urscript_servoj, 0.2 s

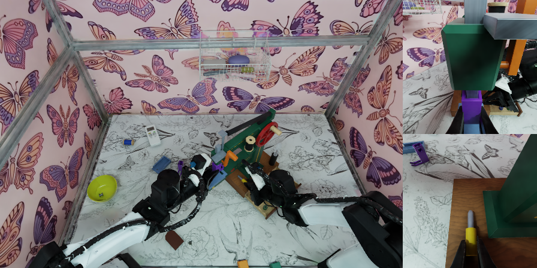R joints 29 89 25 30 -8 -6, 316 -97 65, 65 52 -55, 63 -78 0, 12. L joints -40 64 29 26 11 2, 272 41 237, 63 -76 -15, -77 -64 1, 18. Camera -108 70 880, 64 1 -77, 0 -100 -2
servoj([0.5051, 1.5512, 0.4378, 0.5233, -0.1317, -0.0982]) # right
rq_move(221) # right
servoj([-0.6921, 1.1217, 0.5138, 0.4466, 0.1898, 0.0347]) # left
rq_move(206) # left

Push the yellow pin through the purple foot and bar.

servoj([0.4871, 1.3839, 0.4175, 0.3683, -0.1484, -0.1058]) # right
rq_move(255) # right
rq_move(247) # left
